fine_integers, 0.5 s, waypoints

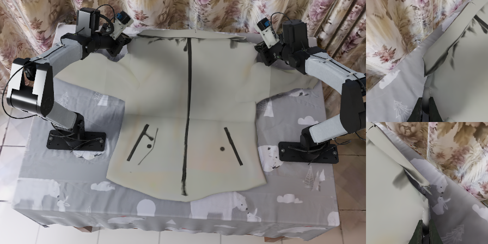R 334 -217 139, 59 52 -62, 70 -72 7, 9. L 339 246 142, 55 -59 -60, -77 -64 -8, 10. Camera -449 10 1144, 43 2 -90, 5 -100 0
33445,-21702,13901,-24008,-10200,-11983,929,33906,24579,14194,22915,-11304,11979,955

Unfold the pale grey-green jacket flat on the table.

32138,-21423,12956,-24209,-9979,-11345,0,32109,24844,12928,23234,-10951,11456,0
